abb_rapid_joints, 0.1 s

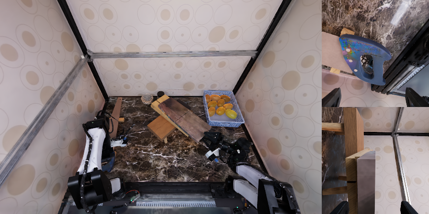R joints -8 60 7 52 -65 -92, 247 -182 187, 53 85 0, 0 0 100, 59. L joints 12 74 66 -88 -11 78, 161 374 166, -14 15 -98, -90 -43 6, 80. Camera -121 74 891, 65 0 -76, -1 -100 -1
T_ROB_R: MoveAbsJ [-7.7,59.9,7.4,51.7,-64.9,-91.5], vmax, fine, tool0;
T_ROB_R: g_MoveTo 58.9;
T_ROB_L: MoveAbsJ [12.3,73.9,65.7,-87.8,-10.9,77.8], vmax, fine, tool0;
T_ROB_L: g_MoveTo 79.6;

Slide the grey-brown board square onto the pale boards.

T_ROB_R: MoveAbsJ [-11.2,59.4,6.3,50.3,-70.5,-92.4], vmax, fine, tool0;
T_ROB_R: g_MoveTo 59.9;
T_ROB_L: g_MoveTo 80.0;
